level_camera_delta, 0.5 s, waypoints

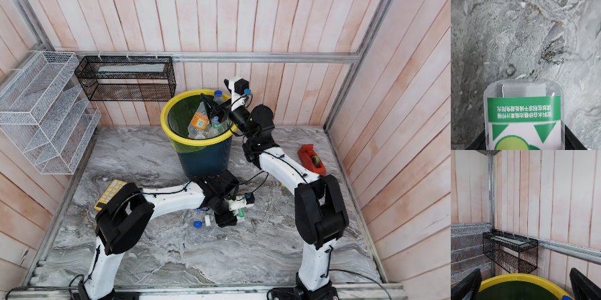R -25 460 618, -66 -35 67, 71 -1 70, 90. L 30 854 391, 40 91 7, 20 -1 -98, 58. Camera 874, 1 77 64, 100 -1 0

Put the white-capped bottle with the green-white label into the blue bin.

R515520488497499498501 L498472499502498499473
